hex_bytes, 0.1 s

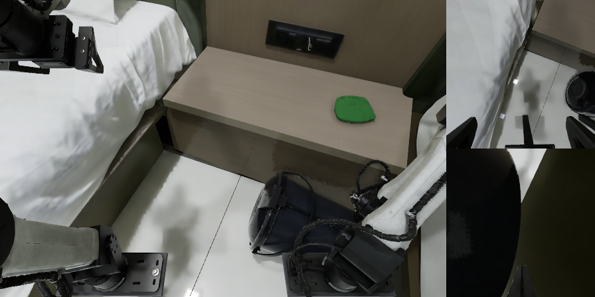R 436 709 199, 49 87 -7, 87 -48 13, 0. L -269 243 362, 2 88 48, 100 -1 -1, 94. Camera 914, -1 80 60, 100 1 0

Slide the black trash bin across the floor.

8407957DD88385D7E8FFF800800800800800800000
